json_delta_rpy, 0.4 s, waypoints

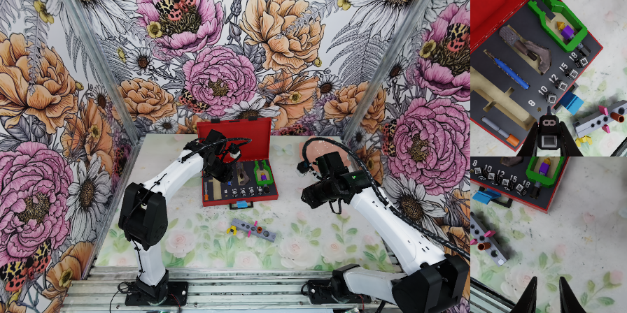R 263 -210 190, 36 21 -91, 48 -88 -2, 24. L 372 70 160, 21 -41 -89, -67 -72 18, 20. Camera -137 54 881, 65 -1 -76, -1 -100 1

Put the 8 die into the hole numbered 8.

{"right": {"position": {"x": -10.4, "y": -11.8, "z": -4.2}, "rotation": {"roll": -3.4, "pitch": 3.1, "yaw": -4.7}}, "left": {"position": {"x": -13.9, "y": 13.7, "z": -56.3}, "rotation": {"roll": 17.7, "pitch": 5.3, "yaw": 4.6}, "grip": 0.00}}
